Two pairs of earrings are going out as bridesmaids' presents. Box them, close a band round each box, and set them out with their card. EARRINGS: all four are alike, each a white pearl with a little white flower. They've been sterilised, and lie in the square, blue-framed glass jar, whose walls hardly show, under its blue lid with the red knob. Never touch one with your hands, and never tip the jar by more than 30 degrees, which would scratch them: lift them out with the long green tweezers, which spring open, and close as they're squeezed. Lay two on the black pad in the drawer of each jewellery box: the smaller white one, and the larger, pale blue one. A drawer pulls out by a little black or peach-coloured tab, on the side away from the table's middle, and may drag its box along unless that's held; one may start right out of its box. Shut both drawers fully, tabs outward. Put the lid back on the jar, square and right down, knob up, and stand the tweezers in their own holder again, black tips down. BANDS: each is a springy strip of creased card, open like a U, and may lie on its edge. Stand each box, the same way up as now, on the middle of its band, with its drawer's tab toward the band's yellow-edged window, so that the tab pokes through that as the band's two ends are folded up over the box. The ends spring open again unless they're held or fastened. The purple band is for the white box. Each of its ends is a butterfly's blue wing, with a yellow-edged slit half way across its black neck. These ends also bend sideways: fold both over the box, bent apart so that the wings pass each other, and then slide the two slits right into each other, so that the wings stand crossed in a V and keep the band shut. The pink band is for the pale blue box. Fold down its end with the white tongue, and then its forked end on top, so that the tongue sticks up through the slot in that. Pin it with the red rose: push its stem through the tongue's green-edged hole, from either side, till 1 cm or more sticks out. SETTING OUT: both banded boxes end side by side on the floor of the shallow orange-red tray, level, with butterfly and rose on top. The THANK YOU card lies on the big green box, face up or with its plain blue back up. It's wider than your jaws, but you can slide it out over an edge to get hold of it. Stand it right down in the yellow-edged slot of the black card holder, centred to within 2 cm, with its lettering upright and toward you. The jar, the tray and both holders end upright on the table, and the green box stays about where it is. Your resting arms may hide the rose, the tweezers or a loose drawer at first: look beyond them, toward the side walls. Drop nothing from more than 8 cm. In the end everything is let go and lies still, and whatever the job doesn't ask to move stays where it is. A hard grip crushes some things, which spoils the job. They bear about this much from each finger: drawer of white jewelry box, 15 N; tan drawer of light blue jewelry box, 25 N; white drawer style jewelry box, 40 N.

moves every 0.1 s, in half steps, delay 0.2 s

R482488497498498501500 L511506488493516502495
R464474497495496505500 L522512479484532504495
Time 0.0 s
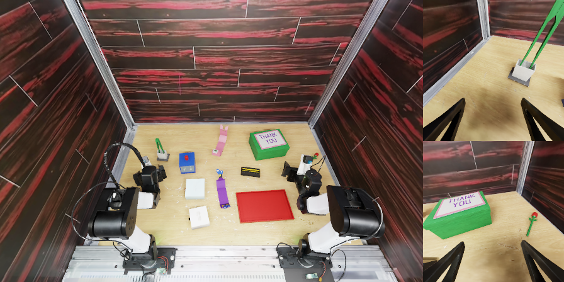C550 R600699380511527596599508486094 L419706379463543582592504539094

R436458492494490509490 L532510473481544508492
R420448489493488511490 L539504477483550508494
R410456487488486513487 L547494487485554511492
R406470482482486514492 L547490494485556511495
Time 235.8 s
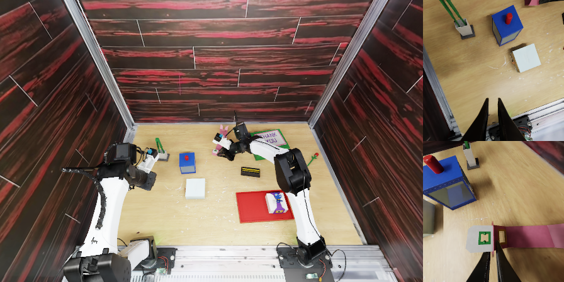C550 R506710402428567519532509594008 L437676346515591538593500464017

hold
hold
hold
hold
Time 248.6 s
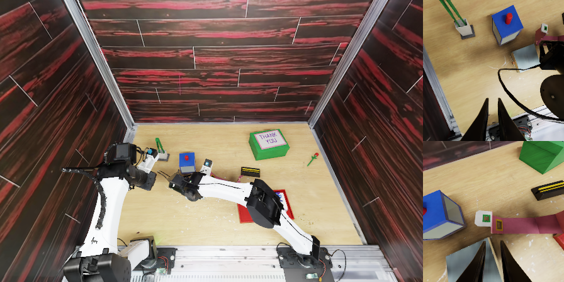C550 R491701363520568570594506467029 L437676346515591538593500464018

R482470506486448490508
R482484504487446486505
R482494504485446486507
R479498501487446486505
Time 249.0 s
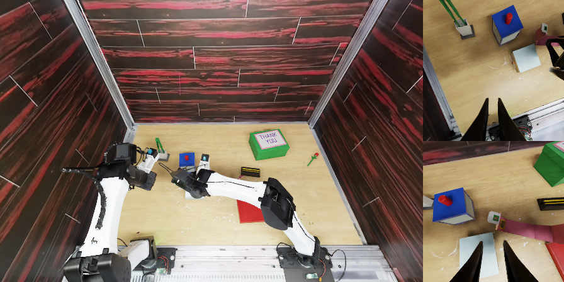C550 R490694362506572569600501491038 L437676346515591538593500464018

R477500500487444488508
R478504498487444488505
R478506498488444491507
R476506498488444491505
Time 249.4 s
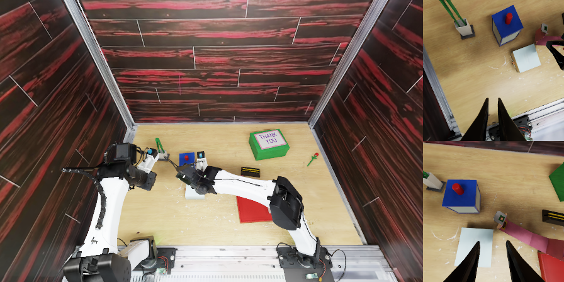C550 R489693361496576565599495513047 L437676346515591538593500464018

R474508497488444491508
R474506497487442493505
R477502494487442493507
R481496493486442490505
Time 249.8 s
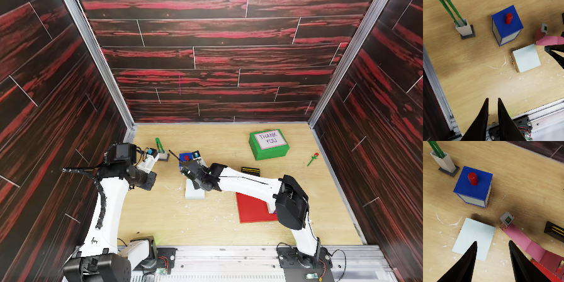C550 R487693361484582556591490541057 L437676346515591538593500464018

R480512491485442488508
R480530491481442485505
R477528492481444487507
R477530492480444489505
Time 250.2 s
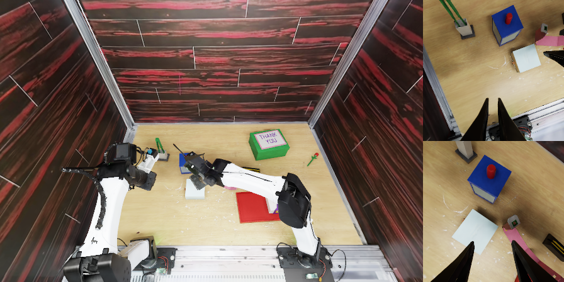C550 R486692359476586545576488563066 L437676346515591538593500464018

R478536490481444487508
R480542489479442486505
R483544487479442486508
R483544487479442486505
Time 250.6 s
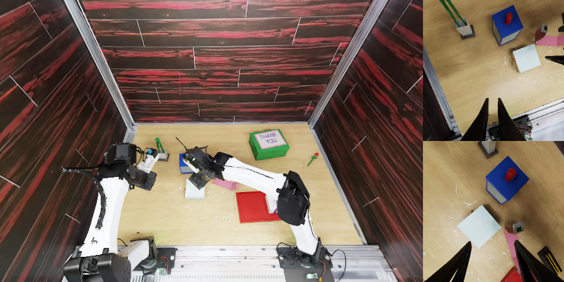C550 R484692359471590533558489581076 L437676346515591538593500464018

R485548486479442486517
R486550484479442486515
R488554482477442486508
R491558481477444486500
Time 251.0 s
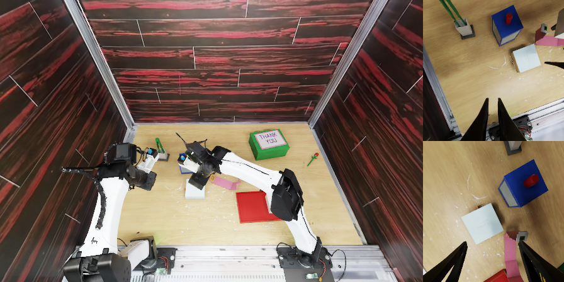C550 R482693358470593520534491594093 L437676346515591538593500464018

R491566481475444485500
R495572478475444485500
R494594482478456490500
R498614485481470493500
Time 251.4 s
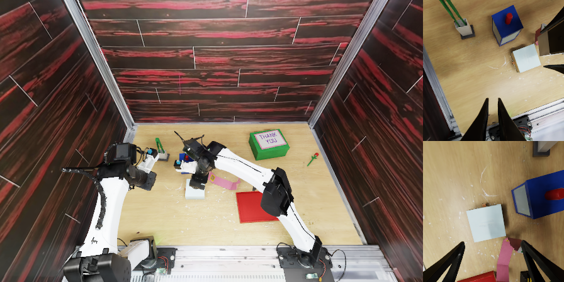C550 R480697358473596507510496599094 L437676346515591538593500464018

R497576489487482501500
R488536497494488507500
R485514496496494507500
R487508493497496503500
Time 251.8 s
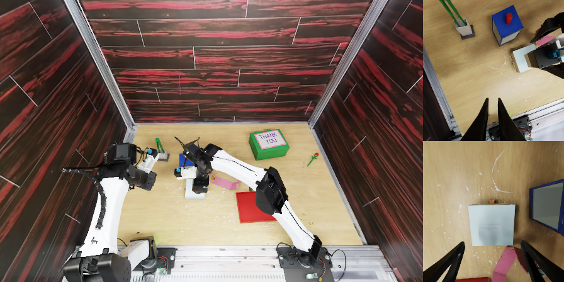C550 R481705356476597501501499600094 L437676346515591538593500464018

R490510491
R492510492
R493508496
R493510496
R493508496
R493510496
R493510496
R493508496
R493508496
R493508496
R493508496
R493508496
R493508496
R493508496
R493508496
R494508498
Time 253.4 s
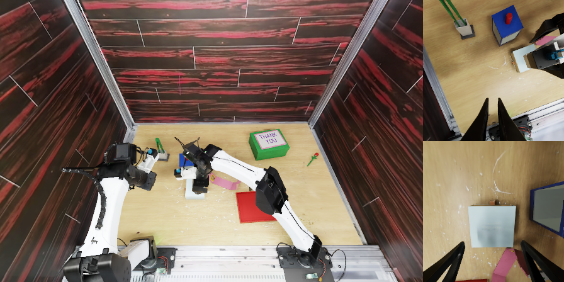C550 R481704356475597501500499600094 L437676346515591538593500464018

R496508499
R498510501
R498512499
R498512501
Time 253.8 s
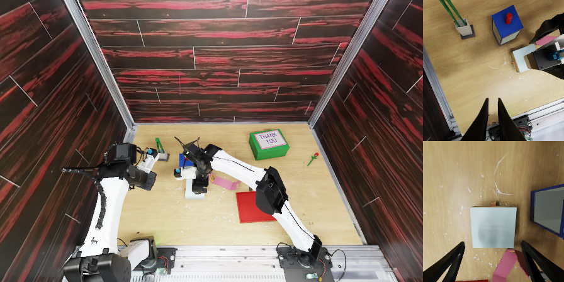C550 R480704355474597500500500600094 L437676346515591538593500464018

R499512502
R499512502
R499512502
R499512502
R499512502
R499512502
R499512502
R500510500
R500506500
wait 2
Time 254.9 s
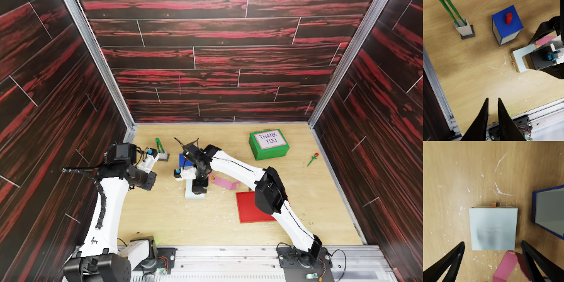C550 R480706356474597500500500600094 L437676346515591538593500464018

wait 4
R508490494518504501500
R513480489537506499500
R514478485548508500500
R495456497558508509500
R483476516546508512500
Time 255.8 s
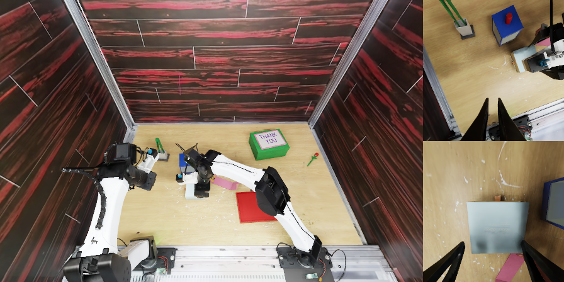C550 R485712351481598505499494600094 L437676346515591538593500464018

R489512526529508508500
R495524534515508506500
R504524534507504504500
R510514532502504501500
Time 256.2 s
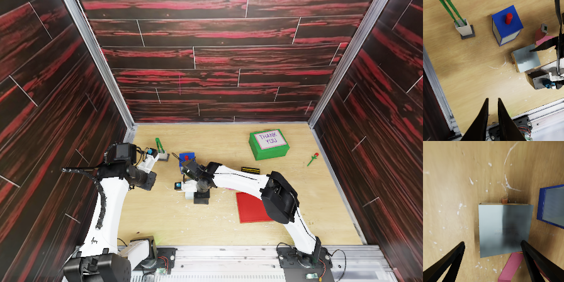C550 R482711350476595520498479598094 L437676346515591538593500464018

R515506529499504498500
R512504524495502497500
R506498518492502498500
R505498514488500499500
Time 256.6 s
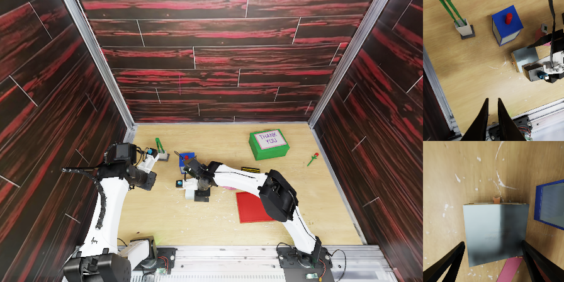C550 R483714354476595520500479598094 L437676346515591538593500464018

R510504509482502497500
R511506507480502497500
R513508507478502496500
R514508504478502496500
